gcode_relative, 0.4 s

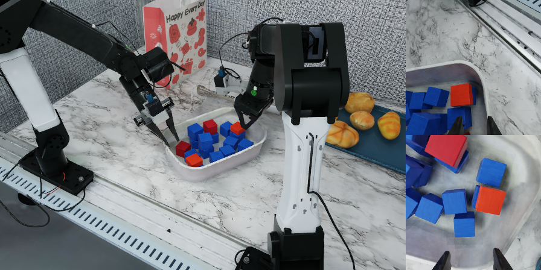R 322 -71 106, 5 19 -98, 99 -10 4, 40. L 165 62 98, -21 -75 -63, -81 49 -31, 25. Camera -366 -326 658, 67 38 -64, 49 -87 0

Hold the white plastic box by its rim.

T1 G91 G1 X-0.1 Y0.3 Z-0.6 A-0.2 B-0.2 C0.3 S38.9
T2 G91 G1 X-0.3 Y-0.5 Z-0.6 A-0.1 B0.1 C-0.1 S24.4
